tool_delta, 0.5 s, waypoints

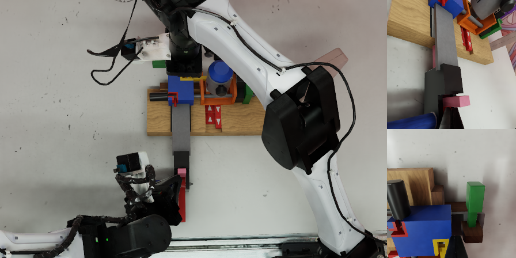R 6 779 383, -4 100 4, -2 -4 100, 0. L -2 801 152, 50 48 72, 74 -67 -7, 0. Camera 854, 4 95 31, 100 -4 0

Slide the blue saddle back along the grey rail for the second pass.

R501506504499501501500 L500500500500500500500
